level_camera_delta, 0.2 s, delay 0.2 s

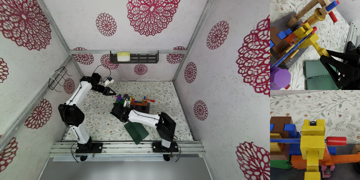R -53 696 414, 15 48 86, 98 1 -18, 14. L -173 614 469, 85 52 -3, 36 -63 -68, 40. Camera 887, 0 77 64, 100 0 0

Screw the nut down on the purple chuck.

R499502504500500500486 L500500500500500500499
